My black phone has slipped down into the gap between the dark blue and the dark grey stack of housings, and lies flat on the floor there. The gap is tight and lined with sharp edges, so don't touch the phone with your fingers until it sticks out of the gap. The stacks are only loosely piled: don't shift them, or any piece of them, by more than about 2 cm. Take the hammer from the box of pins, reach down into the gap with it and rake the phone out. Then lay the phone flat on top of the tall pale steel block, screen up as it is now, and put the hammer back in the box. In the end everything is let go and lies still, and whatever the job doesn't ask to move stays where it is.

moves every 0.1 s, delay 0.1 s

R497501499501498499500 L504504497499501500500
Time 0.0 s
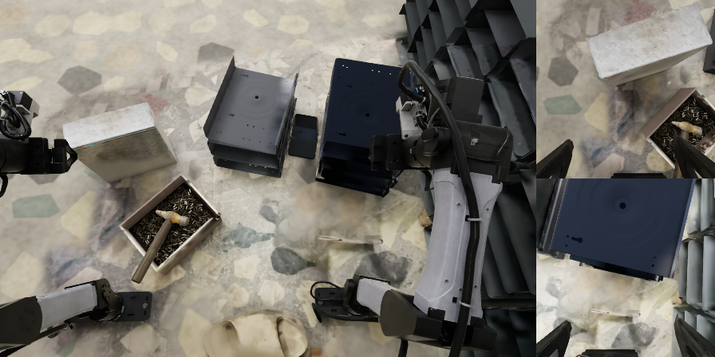C566 R568643328501589545600498502092 L390643328498589546600502500092

R493502499502496497500 L509509494497502500500
R486501497504493494500 L517517488495503501494
R481499494506490492500 L525520483494505501494
R483497493507491492500 L523516483495504501500
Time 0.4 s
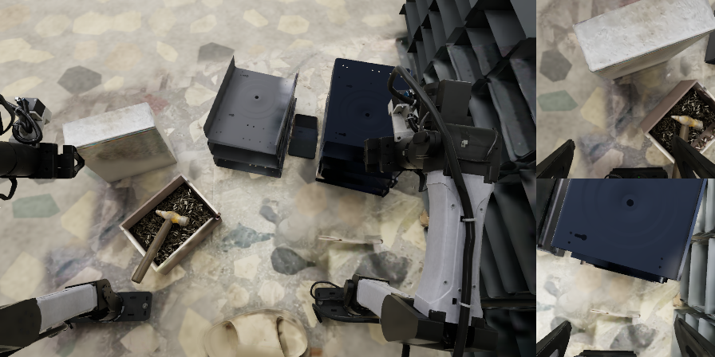C566 R563645328501589546599494509092 L395650325500592539600502495087

R484498493507491491500 L523515483495503502494
R483500494507490490500 L524519482494503502494
R483500494506490490500 L524520481494502501500
R484500494507490489500 L523521481494501501495
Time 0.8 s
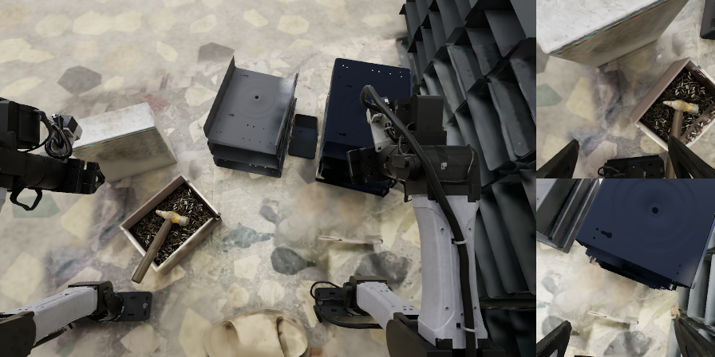C566 R556646326502586551597486520092 L403658319502595530599502488082

R483500495507490489500 L525521481494502501495
R485500494507491489500 L524520483494502501500
R485499495507491489500 L524520483495502501494
R485499495508491489500 L524521483495501501494
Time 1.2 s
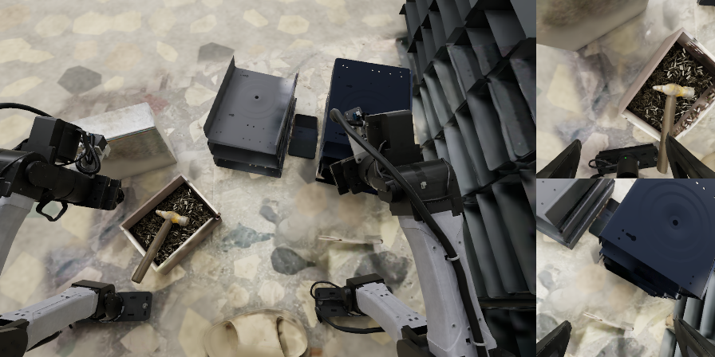C566 R548647325503583556592475531092 L412666313502598519598502481074

R486499496507492490500 L524520484495501501500
R486500495507492489500 L524520485495501501495
R485499496508491489500 L526522485495501501495
R486499496508492490500 L525523486494501501500
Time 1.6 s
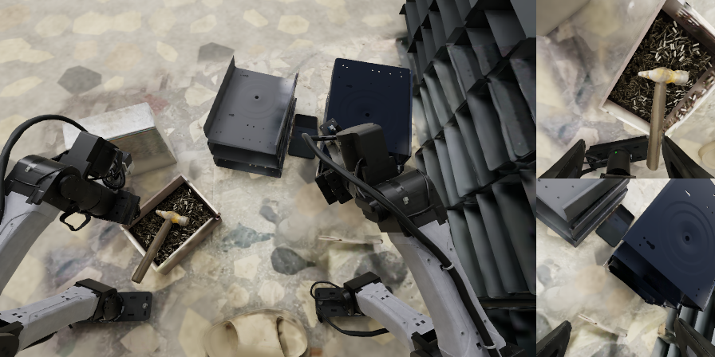C566 R541649323504579561584464541092 L420674306501599511597502475068

R487498497508492491500 L523522487494501501495
R488498497508493491500 L521520489495500500495
R490498497507494492500 L520517490495500500500
R493497498506495493500 L518514491496500499500
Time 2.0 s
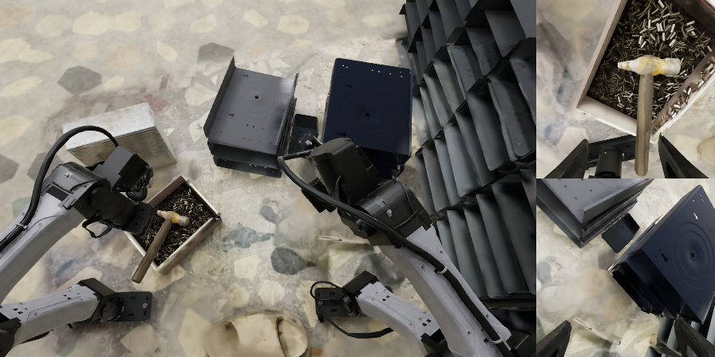C566 R535650322504575566575454548092 L427681302498600504596503471063

R497496500506497495500 L514510494497500499500
R495496499506496495500 L511507495
R494496498505496495500 L511506496498499498500
R493496498505496495500 L510506496498500499500
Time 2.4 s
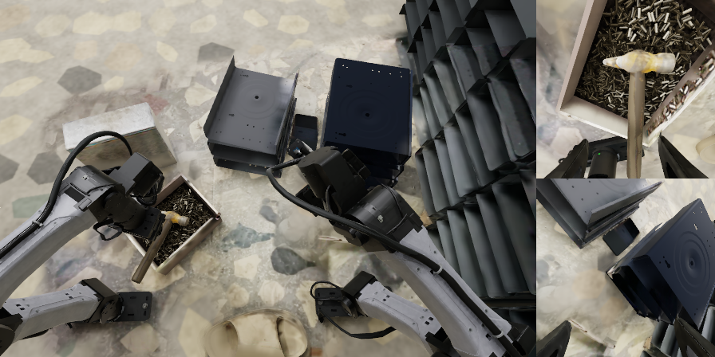C566 R532650321504573568570449550092 L429684300498600501595503470063

R494497500505496496500 L510506496
R495498500505496496500 L510505496498500498500
R495498499504496496500 L508503497
R494497499504496496500 L507502498
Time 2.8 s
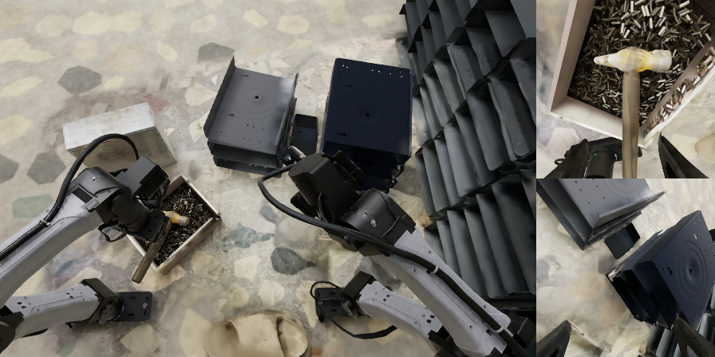C566 R529651320504571570566445552092 L431686299497600499595502469063

R497495500504498497500 L506502499
R499496501503499498500 L505501499
R501497501503500498500 L505501499
R501497501 L505501499
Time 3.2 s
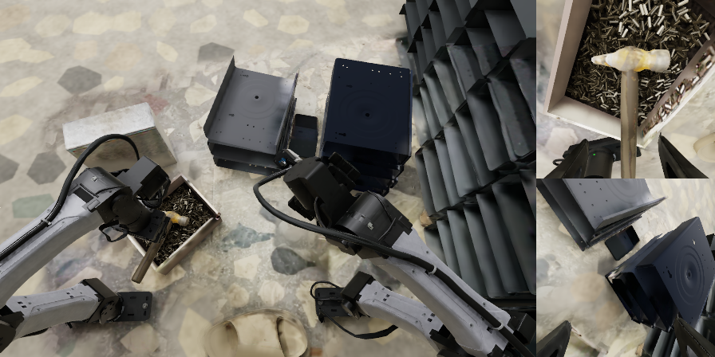C566 R529651320504570572563443552092 L431686299498600499595502469063

R500497501 L505501499
R500497501 L505501499
R500497501 L505501499
R500497501 L505501500
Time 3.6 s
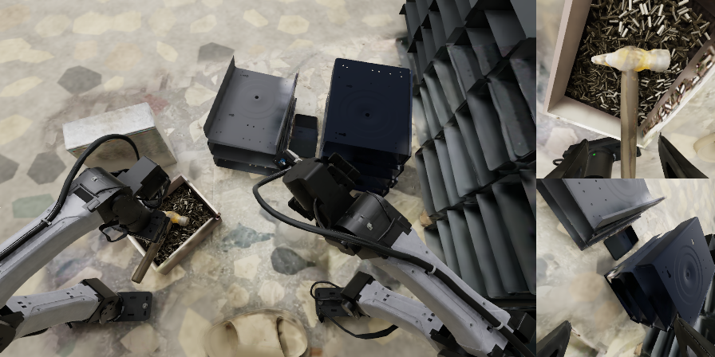C566 R529651320505569572563442552092 L431686299498600499595502469063

R500497501 L504500500
R500497501 L502500500
R500497501
R500497500
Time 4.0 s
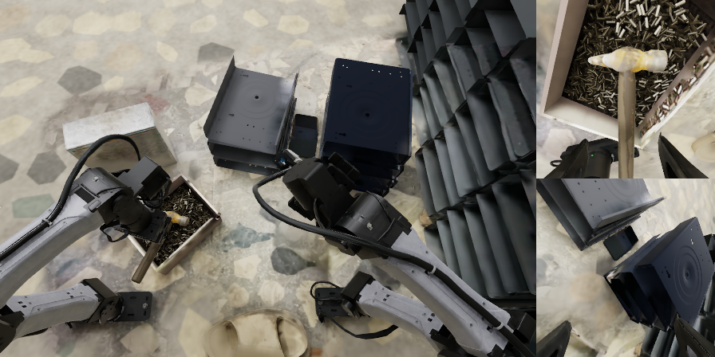C566 R529650320505569572563442551092 L432686299499600499595501469063

hold
hold
hold
L502509500
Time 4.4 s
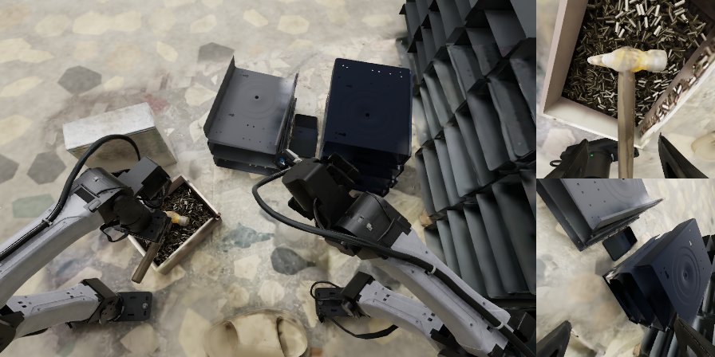C566 R528650320505568573563441551092 L432686299499600499595501470063

L501518500
L499530497
L498535497499501501500
L498525496
